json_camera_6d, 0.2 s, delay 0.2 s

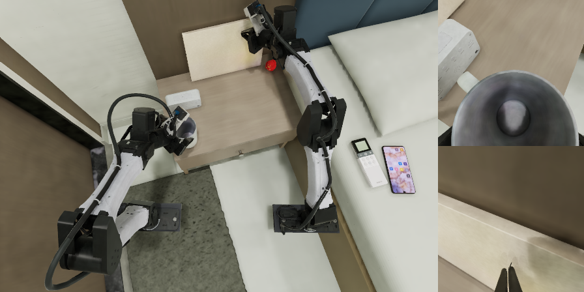R 91 -402 859, -63 -46 63, 72 -65 24, 0. L -132 -52 834, 50 -25 83, 70 68 -22, 92. Camera 881, 0 -33 -95
{"right": {"position": [0.091, -0.402, 0.859], "rotation": [-0.301, -0.598, -0.743, 0.719, -0.654, 0.236], "gripper": 0.000}, "left": {"position": [-0.132, -0.052, 0.834], "rotation": [0.510, -0.691, -0.512, 0.702, 0.678, -0.216], "gripper": 0.092}}

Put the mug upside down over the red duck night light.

{"right": {"position": [0.091, -0.402, 0.859], "rotation": [-0.301, -0.598, -0.743, 0.718, -0.654, 0.236], "gripper": 0.000}, "left": {"position": [-0.132, -0.041, 0.844], "rotation": [0.508, -0.707, -0.491, 0.708, 0.668, -0.230], "gripper": 0.042}}
